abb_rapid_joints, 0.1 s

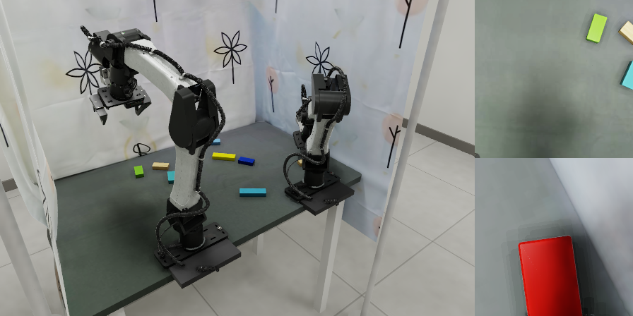R joints -40 61 14 -7 -1 -16, 190 -385 19, 47 -36 -81, -43 -89 15, 28. L joints 12 77 97 -84 6 12, 272 273 303, 44 -1 -90, -1 -100 1, 94. Camera -703 601 762, 69 -51 -52, -60 -80 0
T_ROB_R: MoveAbsJ [-39.9,60.5,13.9,-7.3,-1.2,-16.5], vmax, fine, tool0;
T_ROB_R: g_MoveTo 28.2;
T_ROB_L: MoveAbsJ [12.4,77.1,97.3,-84.4,6.0,11.7], vmax, fine, tool0;
T_ROB_L: g_MoveTo 94.0;

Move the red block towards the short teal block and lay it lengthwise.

T_ROB_R: MoveAbsJ [-35.1,51.6,18.6,-20.9,2.6,-12.2], vmax, fine, tool0;
T_ROB_R: g_MoveTo 12.4;
